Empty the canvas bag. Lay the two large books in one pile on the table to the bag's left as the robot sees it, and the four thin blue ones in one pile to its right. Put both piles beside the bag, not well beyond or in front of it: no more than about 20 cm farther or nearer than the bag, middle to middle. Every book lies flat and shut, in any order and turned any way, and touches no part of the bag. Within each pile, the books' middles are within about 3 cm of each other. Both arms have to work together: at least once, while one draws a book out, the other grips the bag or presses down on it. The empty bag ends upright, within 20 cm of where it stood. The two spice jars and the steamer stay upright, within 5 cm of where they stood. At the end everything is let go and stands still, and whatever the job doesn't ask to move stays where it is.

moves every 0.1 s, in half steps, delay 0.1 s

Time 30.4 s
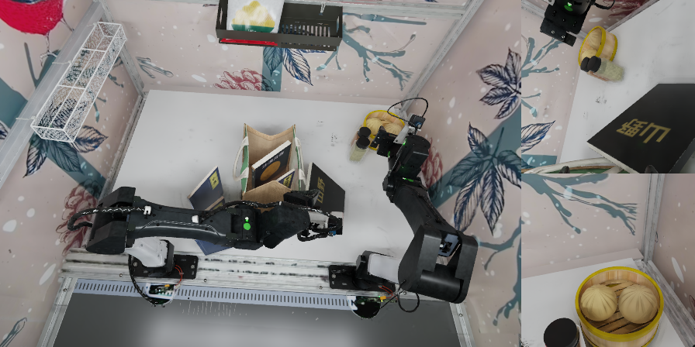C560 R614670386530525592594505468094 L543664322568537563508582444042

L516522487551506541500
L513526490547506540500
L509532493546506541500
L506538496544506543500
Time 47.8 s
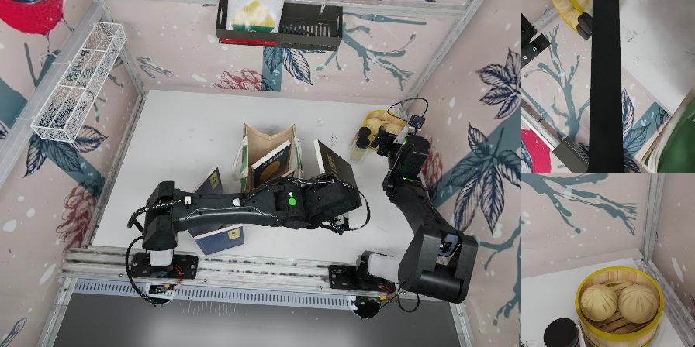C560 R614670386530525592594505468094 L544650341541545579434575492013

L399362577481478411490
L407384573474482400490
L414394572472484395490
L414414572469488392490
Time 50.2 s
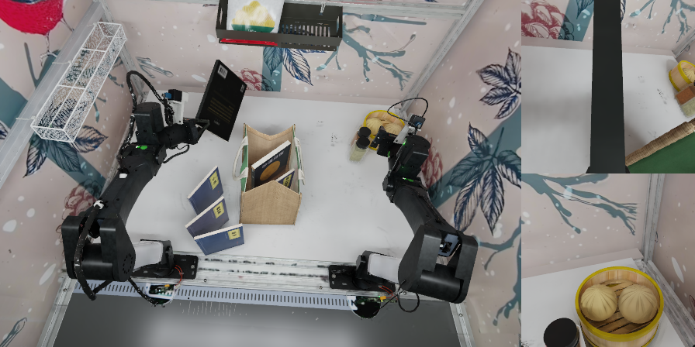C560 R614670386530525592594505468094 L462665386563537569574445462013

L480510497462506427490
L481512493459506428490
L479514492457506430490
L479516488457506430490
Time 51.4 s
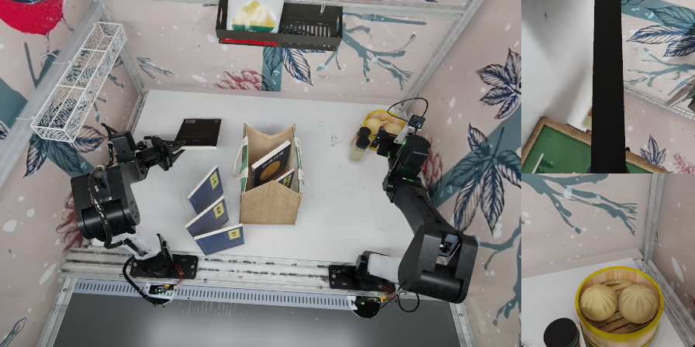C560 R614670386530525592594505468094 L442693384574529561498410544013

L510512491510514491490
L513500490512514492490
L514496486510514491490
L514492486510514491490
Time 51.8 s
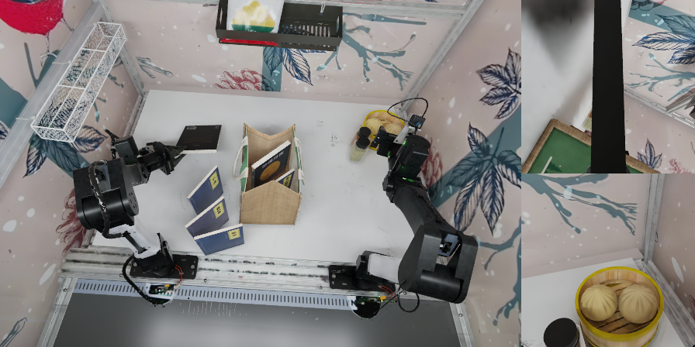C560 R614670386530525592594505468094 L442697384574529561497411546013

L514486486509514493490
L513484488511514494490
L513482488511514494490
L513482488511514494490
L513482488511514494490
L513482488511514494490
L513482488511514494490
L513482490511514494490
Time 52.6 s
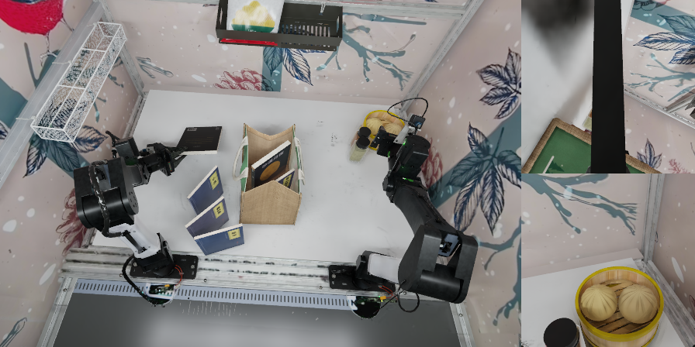C560 R614670386530525592594505468094 L442698383575528560496412547013

L510484491511512494490
L509488493508510495490
L507492494508508497490
L506494496505506498490
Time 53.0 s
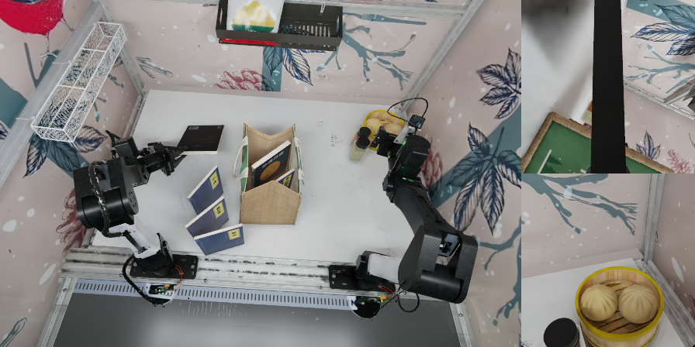C560 R614670386530525592594505468094 L443696383577526559496410544013

L506496496503506497490
L506496496503506497490
L506496496503506497490
L506496496503506497490
L504496495503506497490
L506496496503506497490
L503496497
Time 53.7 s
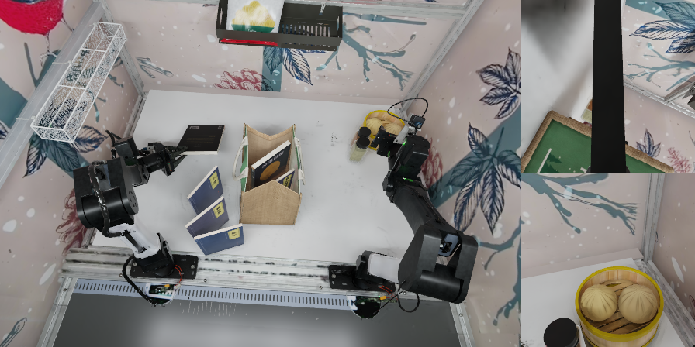C560 R614670386530525592594505468094 L443696382577525558496410544013

L503498497
L503498497
L503498497
L503498497
L503498497
L503498499
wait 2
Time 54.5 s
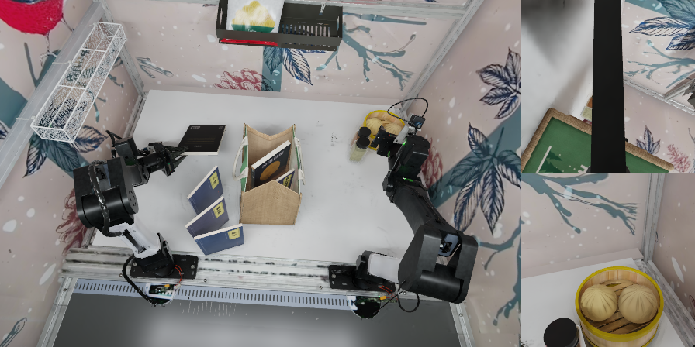C560 R614670386530525592594505468094 L444696382578524557496410544013

hold
L500496500
hold
hold
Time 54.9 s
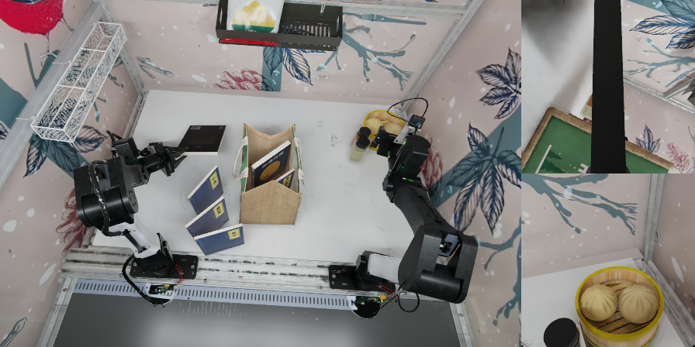C560 R614670386530525592594505468094 L444696382579524557496410544013

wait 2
R496512494490500498500 L495500509503496503490
R492524488482500497500 L488504515503490508490
R478524481474496496500 L481512521501486509490
R464514475471492493500 L478520524498480512490
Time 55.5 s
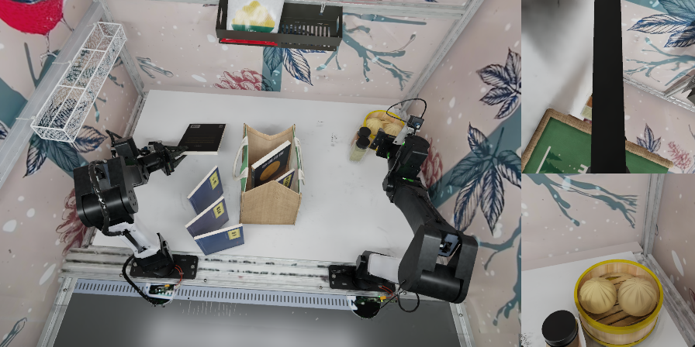C560 R613675384530531590595503468094 L443695383578523558497409540013

R443492469469486490500 L473544520485476511514
R430480464468480490500 L471562514476472512510
R420478456465476486500 L478578502467476509526
R415484448463472486500 L485594490457480507517
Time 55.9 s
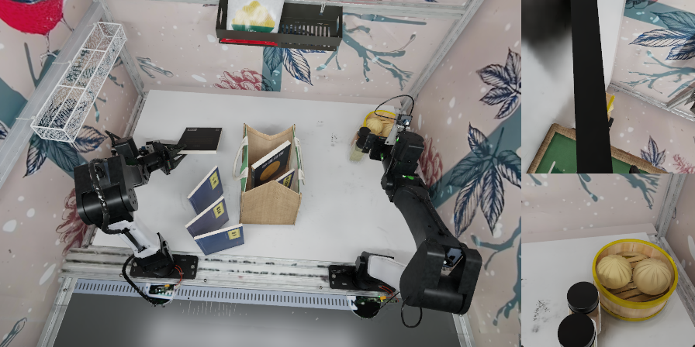C560 R602671381521541589598496478094 L441699385573528562498410543030

R410488439459466484493 L491602479454486503519
R408488434459464484493 L496606471454490502510
R403486428457458483489 L504596452458494499506
R399486422458454482493 L507582436463496496500
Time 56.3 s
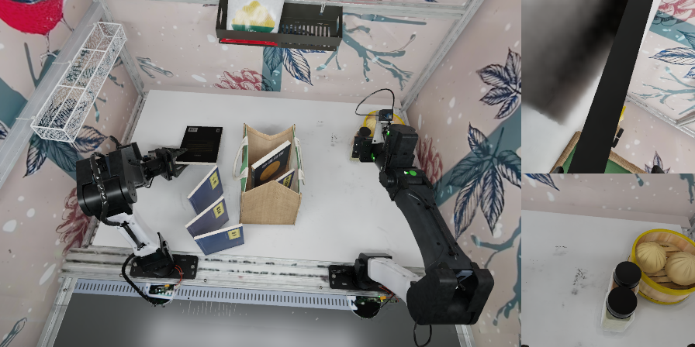C560 R585665374507554584599488500084 L441710382572537559497417555050

R395484412459446480489 L510558414464496494500
R391482406459440480492 L512538402464494494500
R388480401461434479489 L505510414461492500500
R388480401464432477493 L502500423457488507500
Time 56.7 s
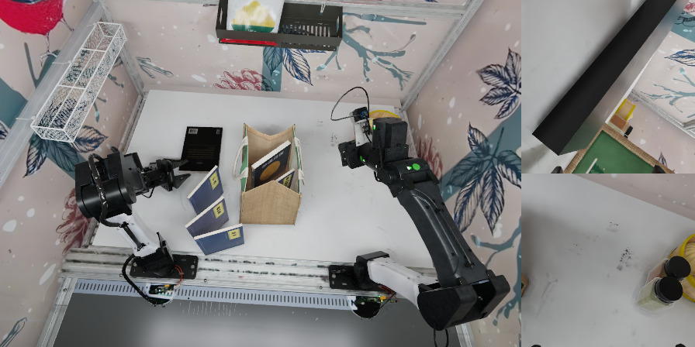C560 R567658364488565575593482531071 L442713372572540556496421561050

R390488402464428475489 L506482468477500527500
R394492403467428474492 L515476499491512546500
R401494406471426474490 L526468527505522558500
R407496408476426474493 L533466536513526565500
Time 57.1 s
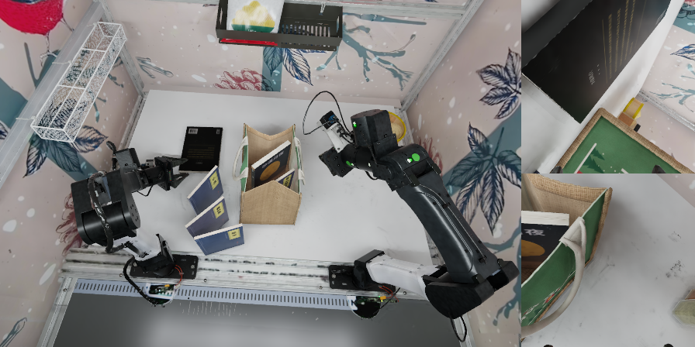C560 R547652352470575558573478565058 L444703374569548554513418556050

R412502412481426471490 L535468533514524568500
R413504415483424472493 L532466534516522570500
R413506415487424472491 L530460533519520572500
R415508415489424472494 L527454534523518573500
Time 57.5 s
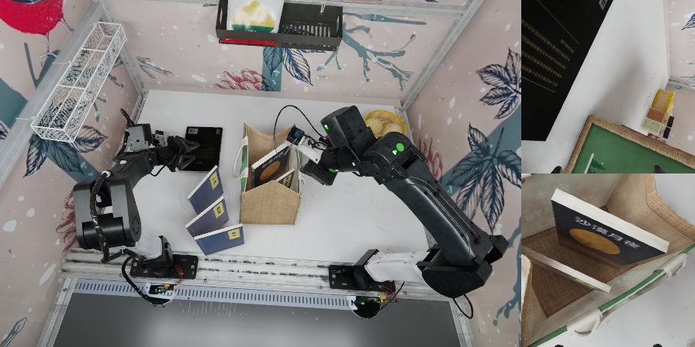C560 R530651341461583540540476588046 L454691383564556552545417533050

R414510411490424475491 L529450531524514571500
R412512410492424476493 L530448529525512568500
R406518406492424477500 L526450523524508559500
R399522401489426479500 L520454521523506552500
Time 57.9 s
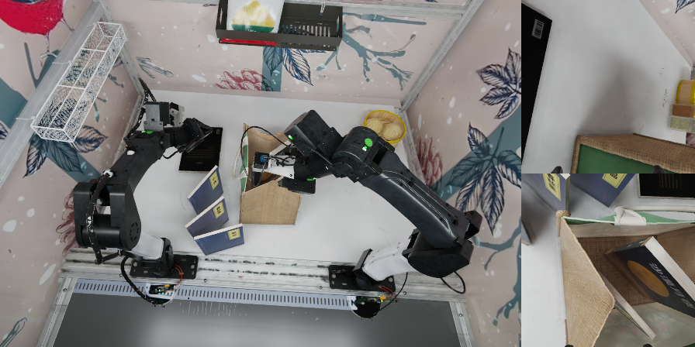C560 R513651329457588523500475597037 L464678390556561556570429508050

R402532400482440480500 L514462514520502542500
R405538401477454482500 L512464513517500534500
R423546412472474483500 L510476508511498526500
R433546423468488483500 L506480507509496516500
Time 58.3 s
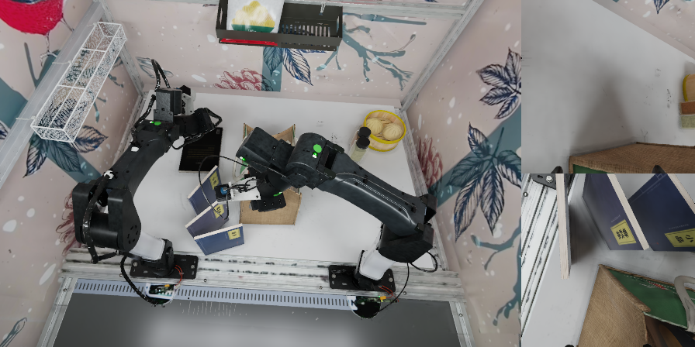C560 R494656316460592505472482594037 L470669393553559561578438492050

R452544441469500486500 L501492503503496510500
R463540451471506487500 L497496501500494506500
R479530466480506490500 L495496502500494506500
R483518476488504493500 L497496503500494504500
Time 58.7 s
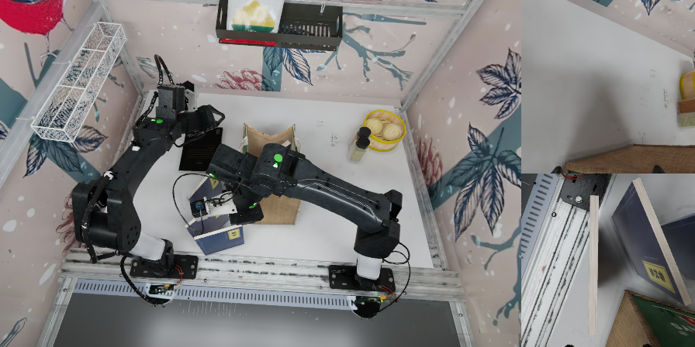C560 R485663310465593496471494596037 L471667393554558561578439489050

R494510483493502495500 L495500502498494506500
R497504486495500496500 L496502500498494506500
R501504487495500496500 L493502502498492506500
R501504487495500496500 L493506502498492506500
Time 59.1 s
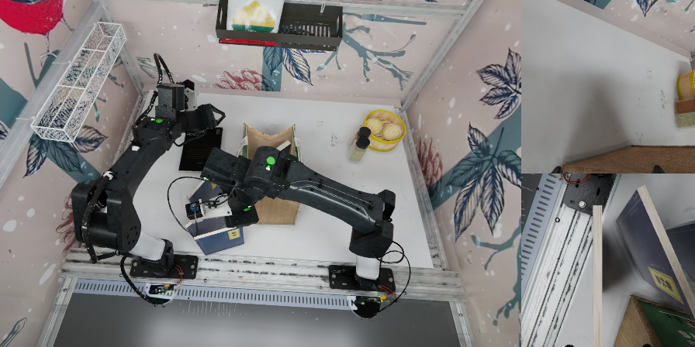C560 R484663309465593495472494596037 L472666393555557562578439488050

R502506488493500495500 L493506502498492506500
R502506488493500495500 L494506500497492507500
R502506488494498493500 L492508499495492507500
R502508488494498493500 L492508499495492507500
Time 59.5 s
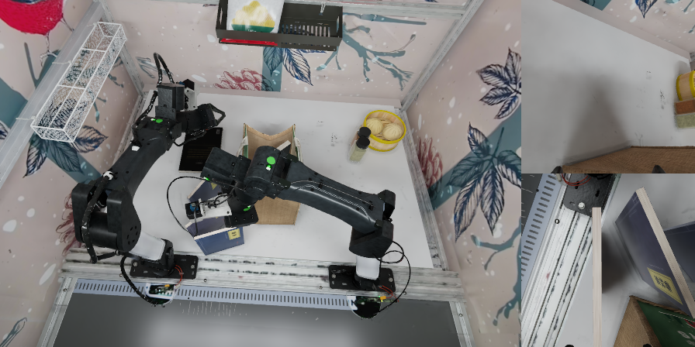C560 R484663309464593496473494596037 L472666394555556562578439487050

R505508487494498493500 L492508499495492507500
R510510487494498493500 L492508499495492507500
R510510487494498493500 L492508499495492507500
R510510487494498493500 L492508499495492507500
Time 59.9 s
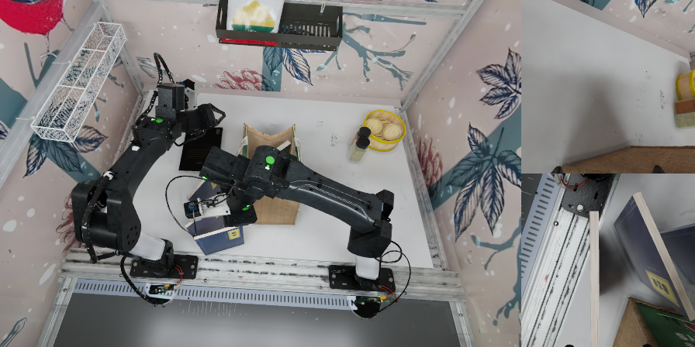C560 R483663309464593496473494596037 L472666394554557562578439487050

R510510487494498493500 L492508499496492505500
R510510487494498493500 L492508499497494503500
R510510487494498493500 L492506499497494503500
R509510488494498493500 L494506500497496503500
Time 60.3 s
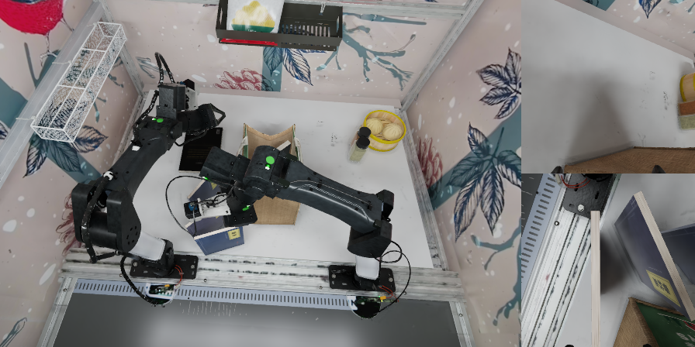C560 R484663309464593495472495596037 L472666394553558562579440488050

R506508490496500494500 L494506500497496503500
R504506495 L494504500
R501506496 L494506500
R501506498 L494506500
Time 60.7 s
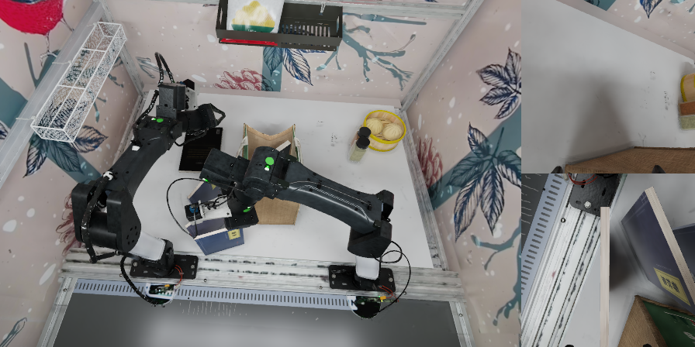C560 R485663308466594493472497596037 L472666394553558562579440489050

R500506500 L494506500
R500506500 L494506500
R490510503500502500500 L494506500
R483516506 L494506500
R474536505501504498500 L496506499
R468552505501504496500 L496504499
R465562501502504494500
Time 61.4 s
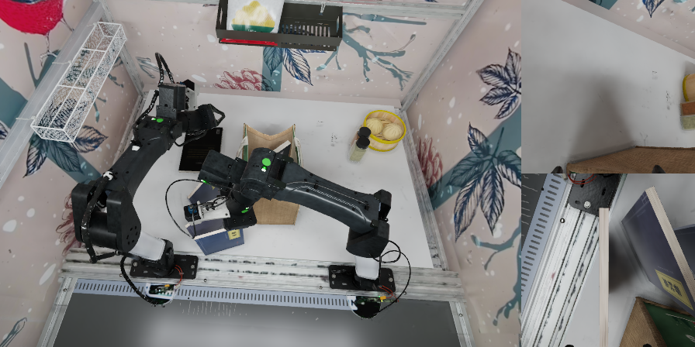C560 R483667307468594493472498596037 L471667393552559562580441490050

R464562503
R466556506505504498500
R467552507504504500500
R467546507506502500500
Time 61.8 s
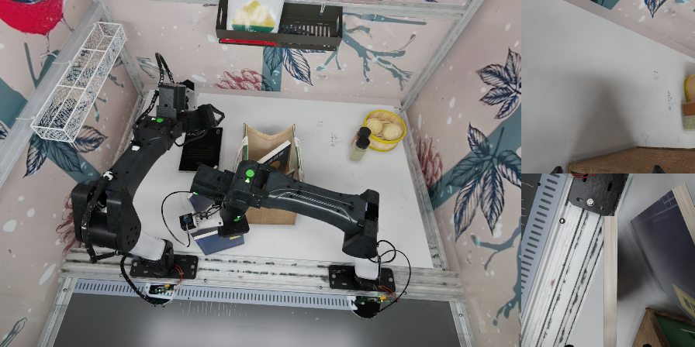C560 R480677306471595492472500596037 L471667393551559562580441490050

R474548505
R479542505504502500500
R483536504
R489524506504502500500
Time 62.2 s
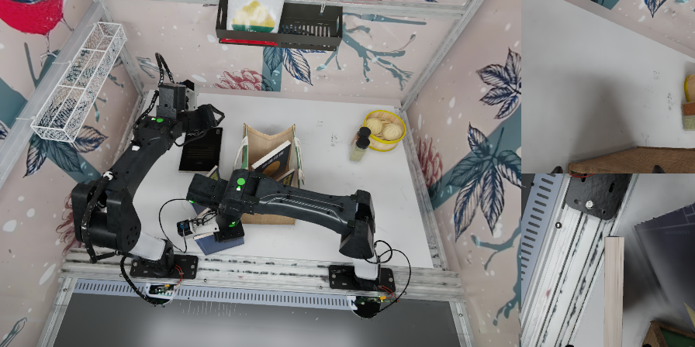C560 R478683305473596491472501596037 L471667393551559562580441490050

R496520505503502497500
R498512506503500497464
R500512506503502497464
R500510506503502497485
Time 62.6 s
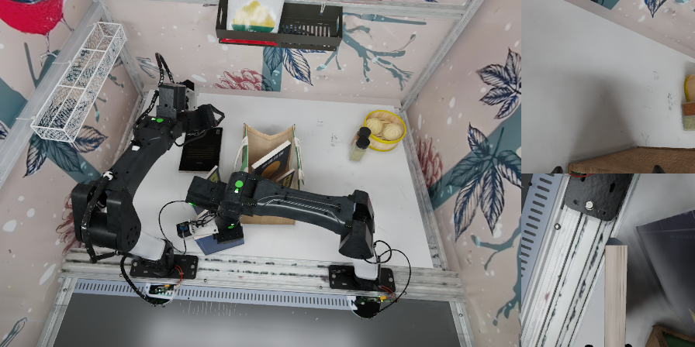C560 R477684305473596491472501596008 L471667393551559562580441490050

R500510504501500496494
R502510505504500495494
R503510508504500495494
R505504508506498496494
R508498512510496495494
R508480512515494499494
R508462512520490503494
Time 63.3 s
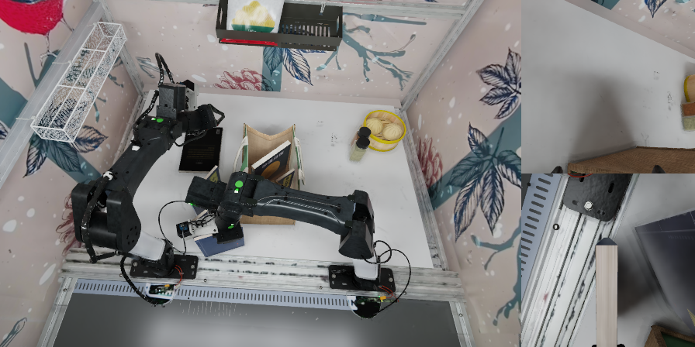C560 R477684305473596492471500596008 L471667393551559562580441491050

R506448511523490507494
R506434513524490511494
R498430510517492517494
R493428506514494520494
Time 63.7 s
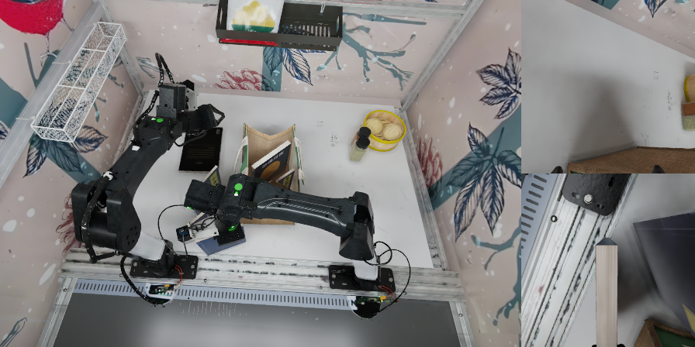C560 R478682304474597496467495594008 L471667393551559562580441490050

R493436506510496519494
R493446506509498516494
R495454509509498514494
R496456509508498514494
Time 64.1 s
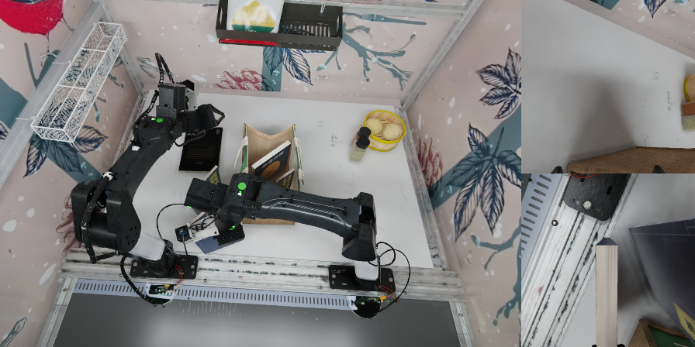C560 R478680304472596497466493594008 L471667393551559562580441490050

R496456509508498514494
R496456509508500514494
R496456509508500514494
R496456509508500514494
R496456509508500514494
R496456509508500514494
R496460509508500512494
R495470507507500509494
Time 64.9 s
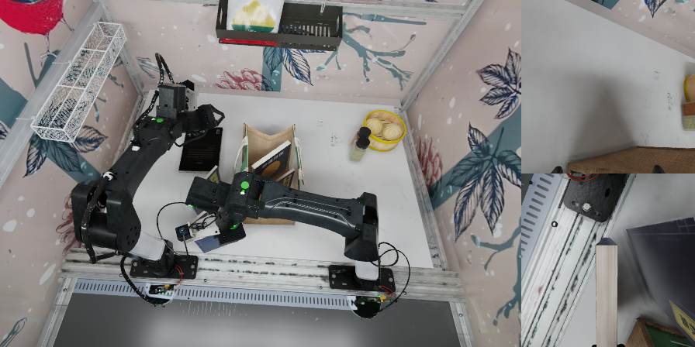C560 R478676305468595499466490594008 L471667393551559562580441491050

R496488505505498504494
R497500503
R495504502
R495504502
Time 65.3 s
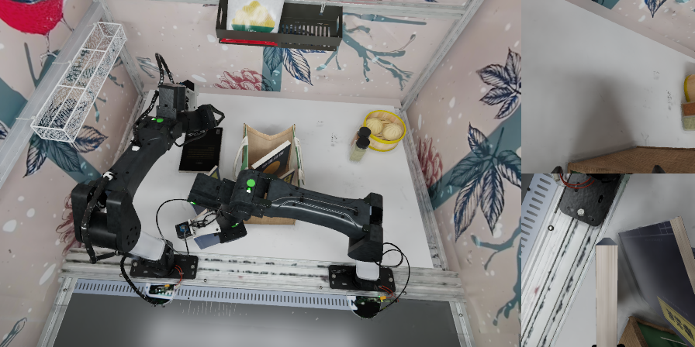C560 R478674305466594500466488593008 L471667393551559562580441491050

R495504502
R495502502
R495504502
R497504503
R497508501
R497508501
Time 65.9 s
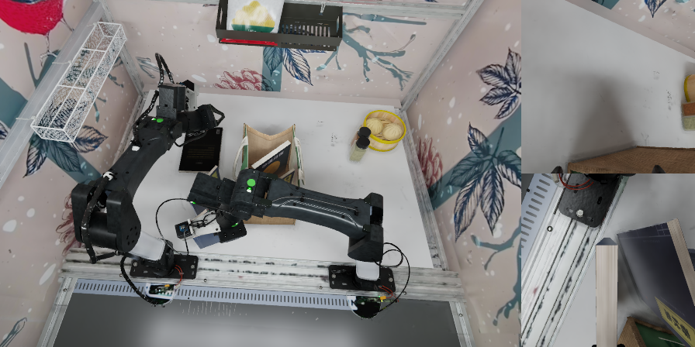C560 R477673305466594500466487593008 L471667393551559562580441491050

R497508501
R510500502500508496494
R522492504500514496494
R537466504498526499494
R550436504499534504494
R568398503499544514494
R578374502500550523494
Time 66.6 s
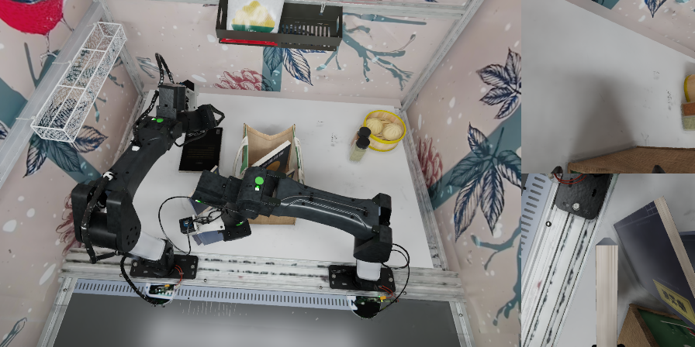C560 R483666306464593505478487597008 L471667393551559562580441491050

R587362504500554534494
R588358506500554539494
R589362513500552543494
R587368519502550546494
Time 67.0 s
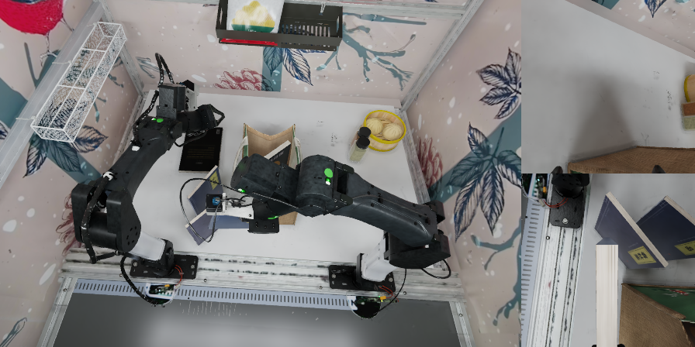C560 R498641305446583516504483599008 L471667393551559562580441491050

R592374529510548547494
R595372537517546550494
R611384552534544539494
R623394565549542530494
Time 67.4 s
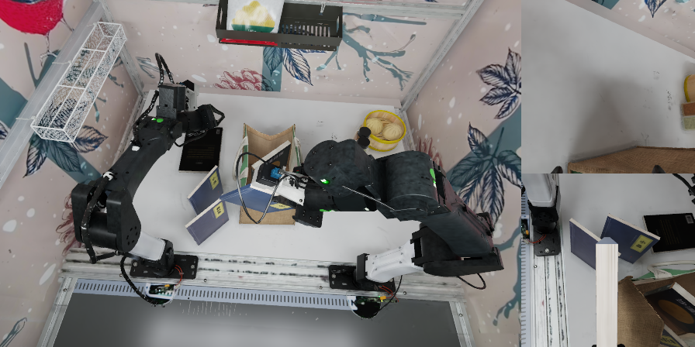C560 R515620308432565534528479594008 L471667393551559562580441491050

R632440581555548506494
R636480591557556486494
R627536594544566470494
R614570593530574462494
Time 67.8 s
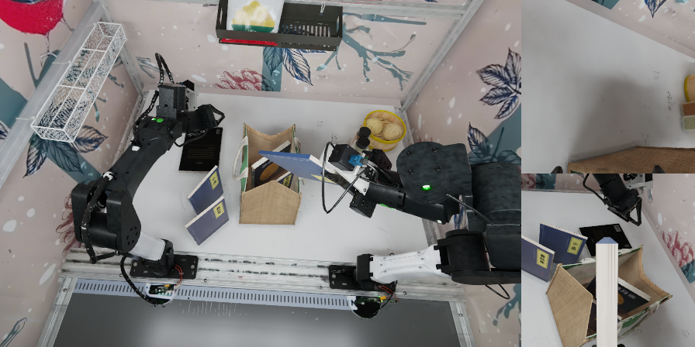C560 R539612317441550563548459578008 L471667393551559562580441491050

R606592586520580460494
R599602577514582463494
R595612565513580466494
R598614557512578468494
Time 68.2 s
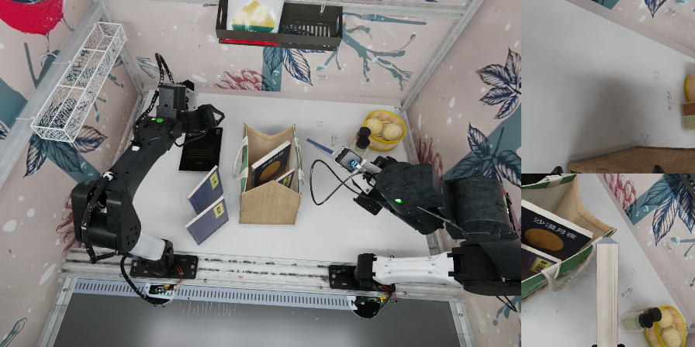C560 R555630327479555581560442555008 L471667393551559562580441491050

R595616549515576467494
R591614542516572465494
R586616533516568463494
R585616529517564462494
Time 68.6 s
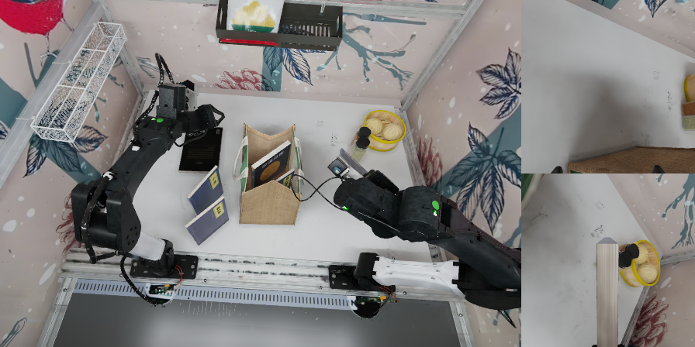C560 R569652332519555581561429534008 L471667393551559562580441491050

R584620522518560460494
R583620517518556458494
R582622510518550458494
R581624506516546459494
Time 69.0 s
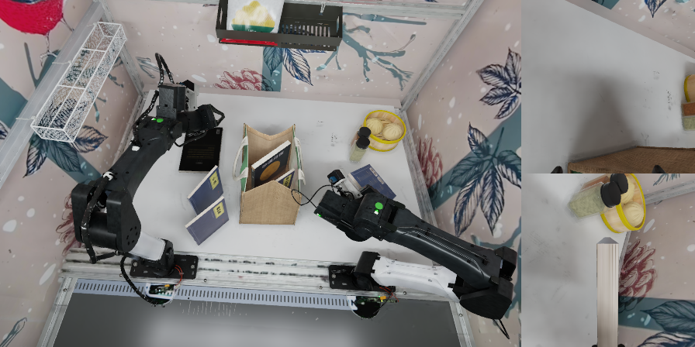C560 R583676333553548570551416519008 L471667393551559562580441491050

R574610498513536466494
R563594492511528472494
R541566494508516479494
R526550495504508484494
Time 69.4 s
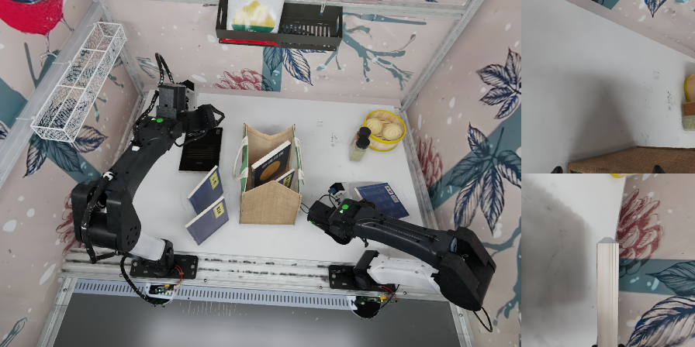C560 R592695330570541558542410513008 L471667393551559562580441491050

R516530498502502488494
R517520496501500487494
R522512493498500482494
R526506489493500478494
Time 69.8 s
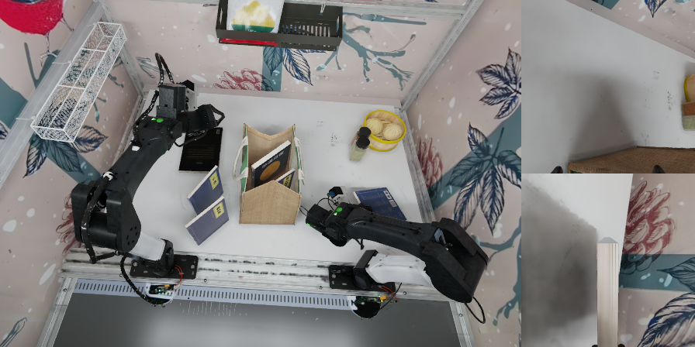C560 R592700331570541558544411511008 L471667393551559562580441491050

R526502489493500478494
R523498490495500481494
R523496490496500481494
R523496490496500481494
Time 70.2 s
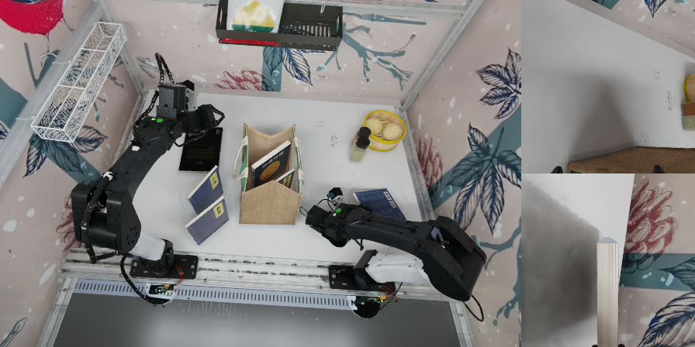C560 R592701330571541557543410512008 L471667393551559562580441491050

R523496492496500481494
R523496492496500481494
R523496492496500481494
R523496490496500481494
R523496490495500481494
R520494493496500481494
R517490496498498484494
R517490496499498485494
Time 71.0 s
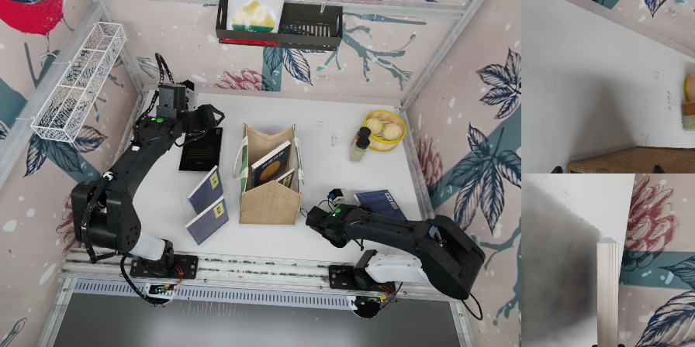C560 R593701330572541557541410513008 L471667393551559562580441491050

R517490496499498485494
R517490496499498485494
R517490496499498485494
R517490496499498485494
R517490496499498485494
R514490497499500487494
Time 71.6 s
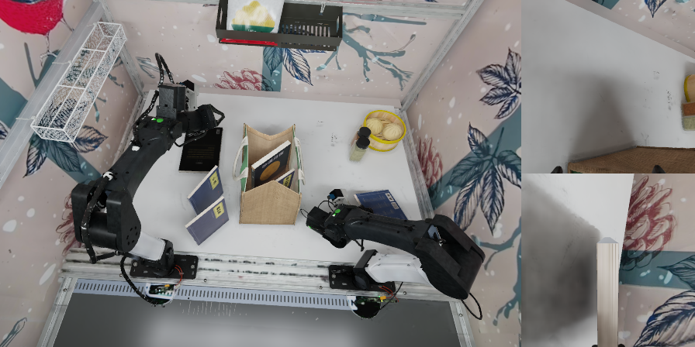C560 R594701329572539557539409513008 L471667393551559562580441491050

R509490499499500491494
R504494500
R503496499
hold
